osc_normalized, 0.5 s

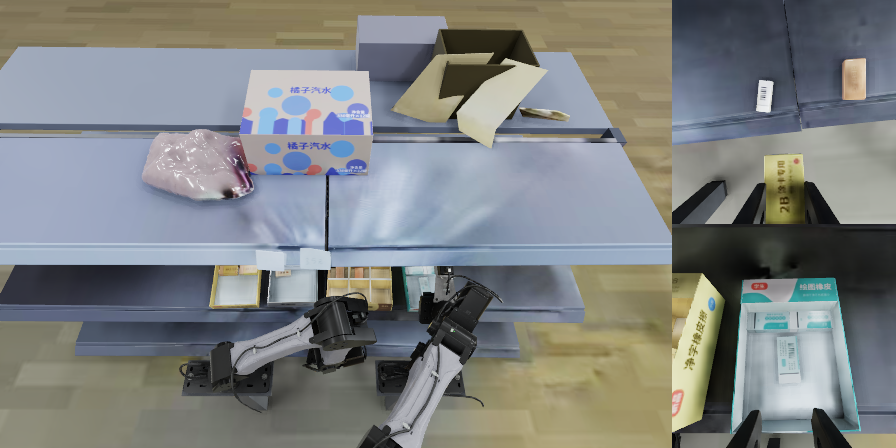R 179 -270 91, 70 0 -71, 0 -100 0, 34. L 127 7 -242, 39 7 -92, -15 -98 -13, 26. Camera -169 -17 971, 54 -1 -84, 0 -100 1

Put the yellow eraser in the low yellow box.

[0.000, 0.000, 0.000, 0.000, 0.000, 0.000, 0.25, -0.378, 0.162, 0.478, 0.128, 0.130, -0.403, 1.00]
